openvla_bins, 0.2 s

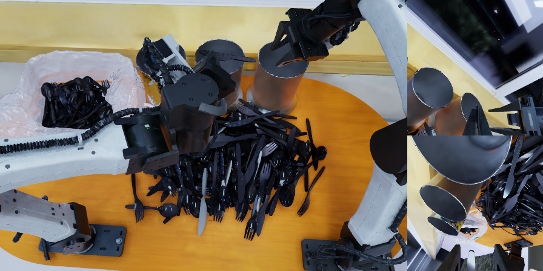R 163 -174 621, -45 27 85, 29 95 -14, 35. L 16 -147 540, 20 -82 53, 62 -31 -72, 1. Camera 711, -2 -49 -87

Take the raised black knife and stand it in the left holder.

144 134 130 132 129 108 55 121 122 124 121 118 139 0
